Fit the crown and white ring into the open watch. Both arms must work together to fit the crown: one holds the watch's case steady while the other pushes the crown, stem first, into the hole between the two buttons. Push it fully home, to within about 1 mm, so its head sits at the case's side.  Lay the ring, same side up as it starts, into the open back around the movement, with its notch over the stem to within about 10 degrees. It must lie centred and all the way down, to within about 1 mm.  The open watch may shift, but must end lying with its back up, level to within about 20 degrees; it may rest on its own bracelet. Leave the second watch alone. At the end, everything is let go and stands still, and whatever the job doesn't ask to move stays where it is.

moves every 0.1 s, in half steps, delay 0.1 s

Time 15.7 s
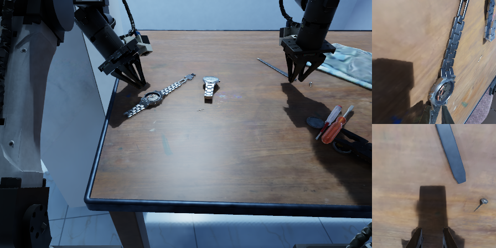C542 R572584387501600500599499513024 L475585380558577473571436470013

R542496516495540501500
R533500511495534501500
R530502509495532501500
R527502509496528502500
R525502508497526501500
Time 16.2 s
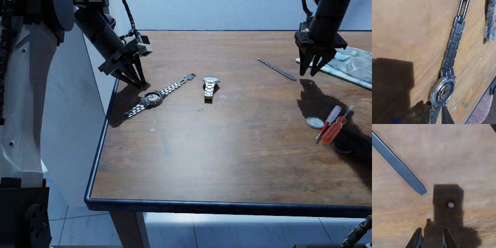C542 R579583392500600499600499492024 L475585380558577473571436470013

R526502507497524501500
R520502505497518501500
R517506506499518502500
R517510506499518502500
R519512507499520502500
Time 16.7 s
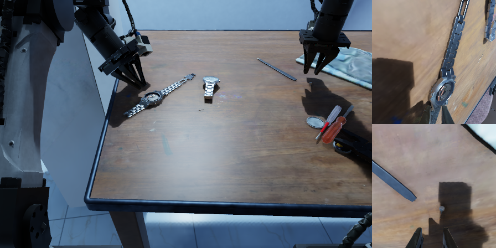C542 R582583394500600499598499482024 L475585380558577473571436470013

R519510507499516502500
R514508504499512502500
R511504502499510502500
R506502501500508500500
R505502503500508500500
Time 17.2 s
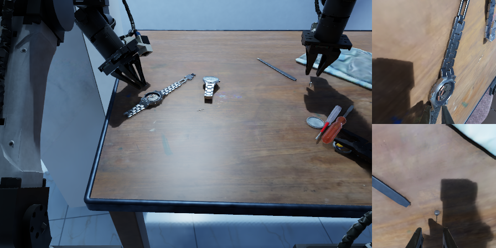C542 R584584394500600498597499477024 L475585380558577473571436470013

R507504504500506500500
R505504503
R506504501
R504502498
hold
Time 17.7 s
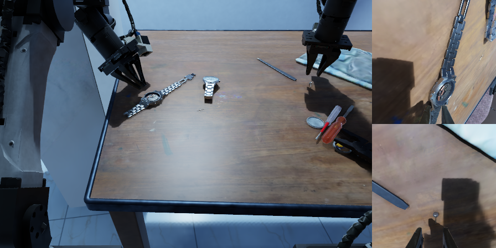C542 R585584395500600498597499475024 L475585380558577473571436470013

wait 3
R500506500
R501512498
R501516498500498500500
R501522498
R503522499500496500500
R502520501
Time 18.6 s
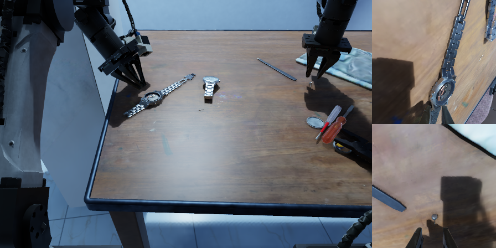C542 R585586394500600498597499474024 L475585380558577473571436470013

R503520502502494501500
R503524499502494501500
R503524499502494501500
R502520501502494501500
R500512504502494501500
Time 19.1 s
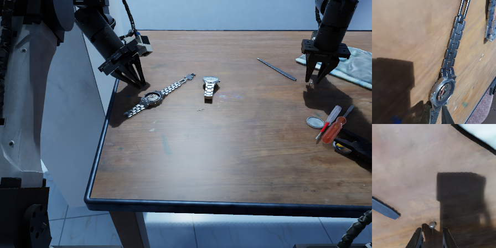C542 R585589393500600497597499475024 L475585380558577473571436470013

R500510504
R499512502
R499514502
R499516502
R498516499
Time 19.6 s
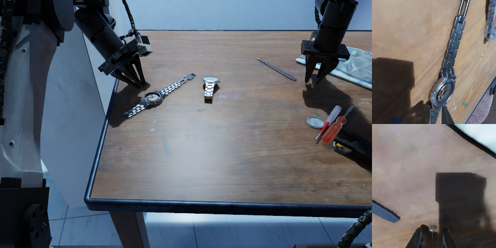C542 R585590394500600498597499476024 L475585380558577473571436470013

R498518499
R498518499
R498518499
R498518499
R499518497
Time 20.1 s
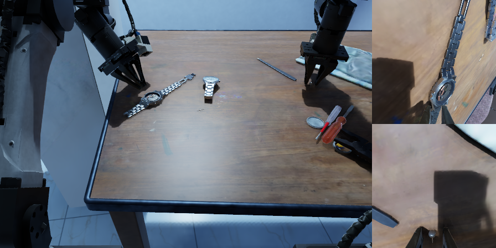C542 R586591394500600498597499476024 L475585380558577473571436470013

R498516499
R500500500500500500500
hold
R500498500
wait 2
R498496499
R498498499500500500477
R500496500500500500477
R500498500500500500492
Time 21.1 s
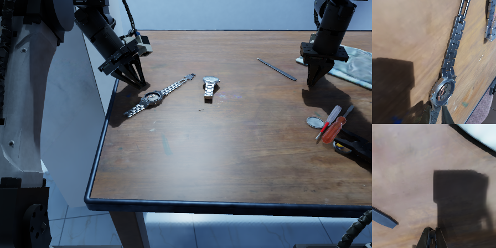C542 R585591394500600498597499476007 L475585380558577473571436470013

hold
hold
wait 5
R499486502
R499474502
R477476488500514500496
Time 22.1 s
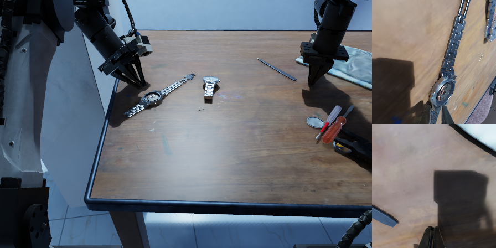C542 R586590394500600498597499476005 L475585380558577473571436470013

R458484477500528500496
R455492470500530500496
R451482477503530499496
R455476489508528498496
R464478490508528498496
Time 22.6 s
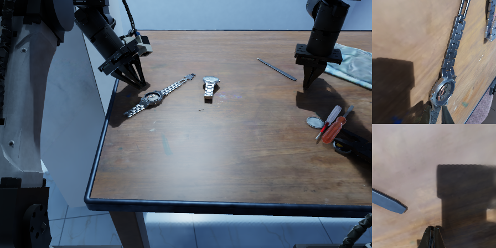C542 R580591390500600494593498463005 L475585380558577473571436470013

R467478492510524499496
R474478496510520499496
R481478500510516499496
R486478503510550499496
R491480504508586498496
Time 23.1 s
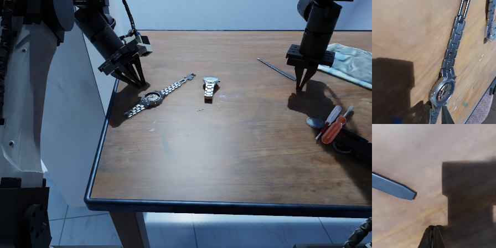C542 R575590387500600495587497450005 L475585380558577473571436470013

R492480502508616498496
R493478503508632498496
R492478502508640498496
R492478502507644500496
R493478500505646499496
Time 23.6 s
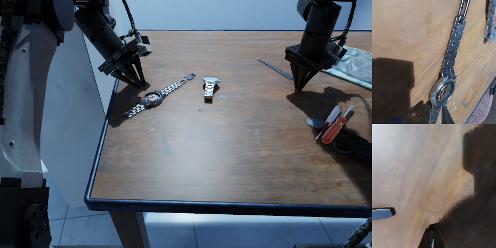C542 R575591388500600495535496407005 L475585380558577473571436470013

R493478500505646499496
R493484500505606499496
R495490501505566499496
R495496501505534499496
R494500499505516499496
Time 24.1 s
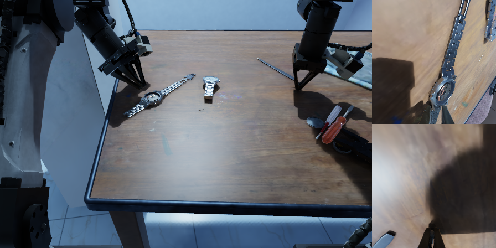C542 R575591388500600496470497405005 L475585380558577473571436470013

R493500496504508500496
R493496496
R493496496
R493496496
R493496496
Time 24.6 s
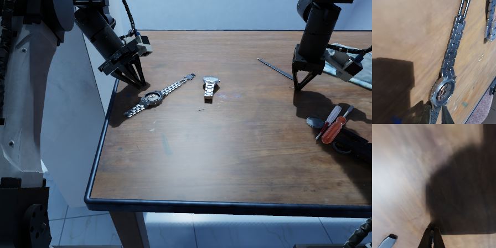C542 R575591388500600498464498407005 L475585380558577473571436470013

R495496497
R495496497
R495496497
R497496498
R499496497
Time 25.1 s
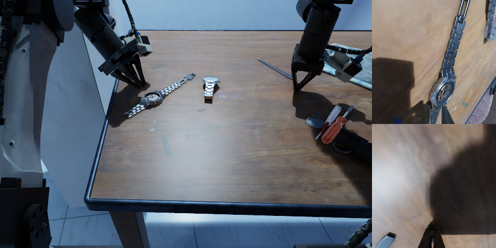C542 R574591388500600499464499407005 L475585380558577473571436470013

R501496498
R501496498
R503496499
R503496499
R503496499
R503496499
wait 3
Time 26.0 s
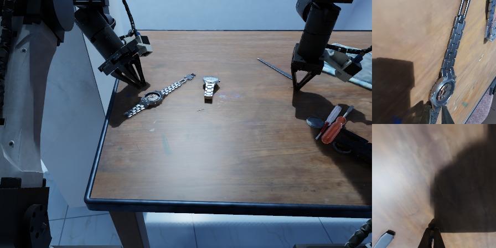C542 R574591388499600499465499407005 L475585380558577473571436470013

R501500498498500499519
R503500499498500499519
R502500501500500500515
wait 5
R501490503
R501480503
R501462503
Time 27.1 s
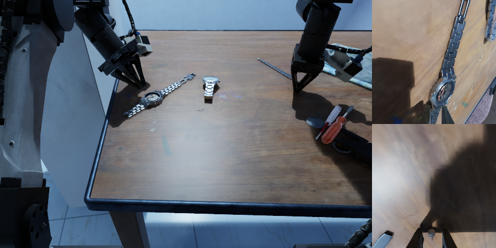C542 R574591388499600498465498407023 L475585380558577473571436470013

R501446503
R499454502501456498500
R499468497498412499500
R500486493497374498500
R501496494497354498500
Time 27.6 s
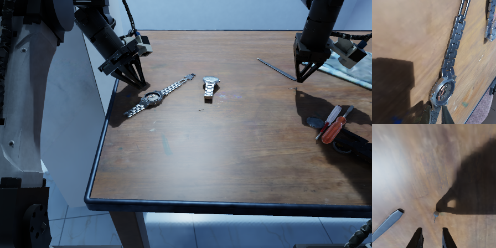C542 R574584389499600500485499401023 L475585380558577473571436470013

R500500496498346499500
R501500498498340499500
R503500499500338500500
R502500501500336500500
R502500501500336500500
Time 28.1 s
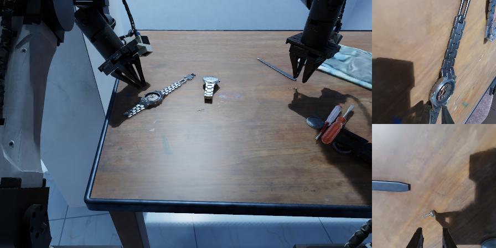C542 R574584388500600498568499427023 L475585380558577473571436470013

R499500502500336500500
R501500503500336500500
R501500503501334498500
R502500504503334499500
R501500505502334501500
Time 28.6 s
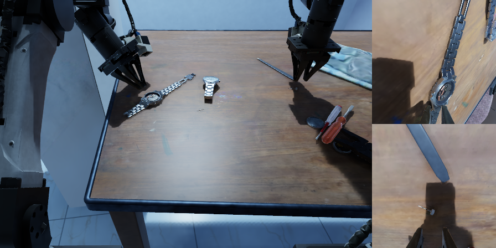C542 R574584387500600497599500514023 L475585380558577473571436470013

R501498505513372510500
R502496504521410520500
R501494503528440531500
R501490510533456539500
R494490517535462542500
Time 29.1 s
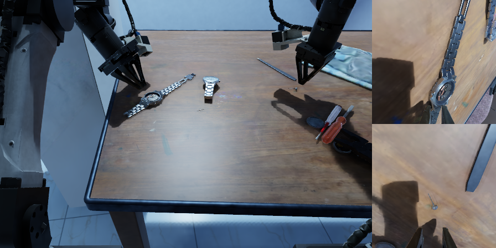C542 R576584385493600502571504571023 L475585380558577473571436470013

R486494519536464545500
R481496516535464547500
R481494516535464547500
R482492515536466548500
R480490514536466548500
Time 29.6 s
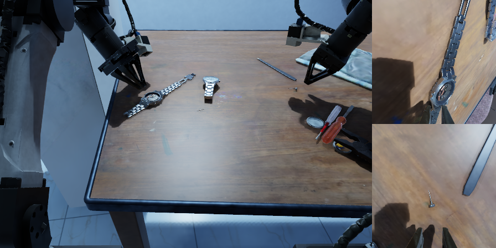C542 R578583386469594514556506582023 L475585380558577473571436470013

R478496510535466550500
R476500509534466549500
R475508506527470544500
R473520502520476540500
R474520500512482531500
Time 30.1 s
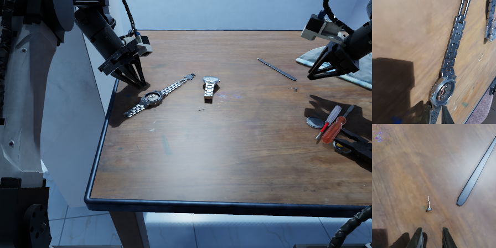C542 R579581387446581524541501591023 L475585380558577473571436470013

R477512503509488524500
R480508502506494518500
R483510501502496515500
R486512501499498513500
R488514500499498513500
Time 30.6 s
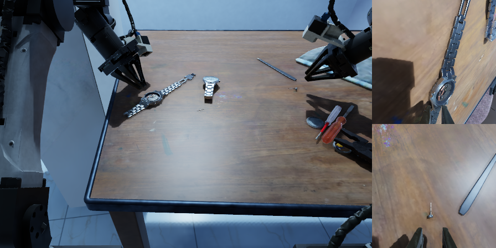C542 R577581387439576524536499593023 L475585380558577473571436470013

R491514499498500511500
R494510499498500508500
hold
hold
hold
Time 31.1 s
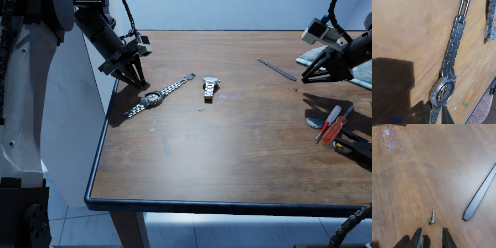C542 R576583387435572524535501594023 L475585380558577473571436470013

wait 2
R500508500 L499502497
R498514499 L499506495
R497516501 L500508493
R495518501501502498500 L500506496
R493522500 L501504498
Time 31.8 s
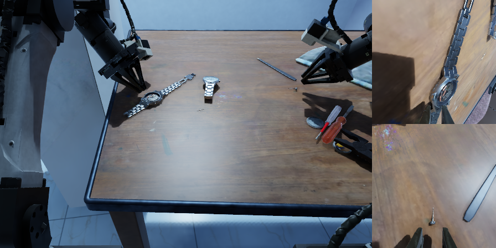C542 R576584387435572524535501593023 L475587378558576471571435472013

R494522499 L502500501506502501500
R495520501 L502496504509502501500
R495520501499504497500 L506492506509502501500
R493522500 L507494504509500501500
R494522499 L504492505509500501500
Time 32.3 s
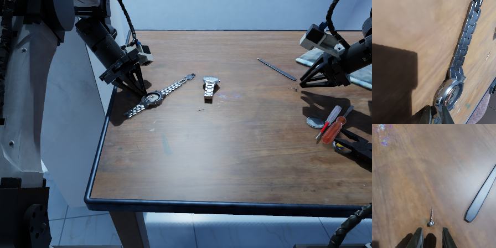C542 R576587387436572525536500593023 L475589377559575470570434473013

R500500500500500500500 L500500500500500500500
R500500500 L500500500
hold
hold
R497500501 L501496505503502502500
